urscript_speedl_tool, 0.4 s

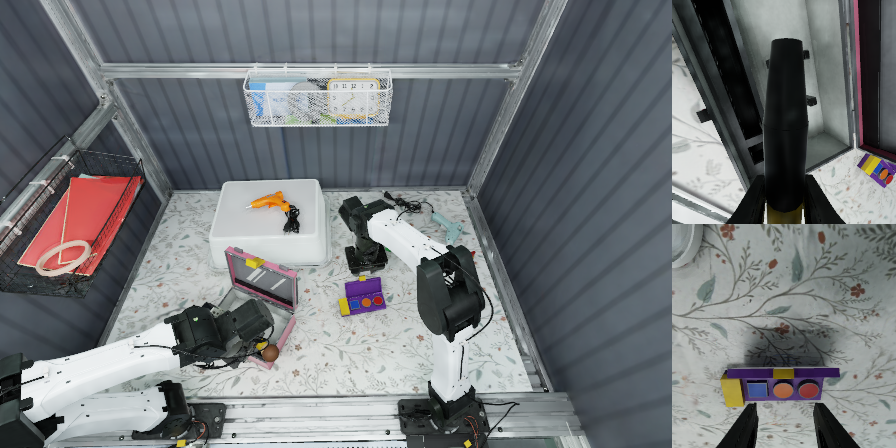R 73 769 470, 0 100 4, 98 -1 18, 38. L -206 757 281, 8 92 40, 58 -36 73, 24. Camera 867, -1 77 64, 100 1 0

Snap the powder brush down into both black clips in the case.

speedl(in_tool([0.000, 0.000, -0.002, 0.00, 0.00, 0.00]), a=5) # right
rq_move(145) # right
speedl(in_tool([0.088, 0.083, 0.052, 0.10, 0.03, -0.38]), a=5) # left
rq_move(255) # left
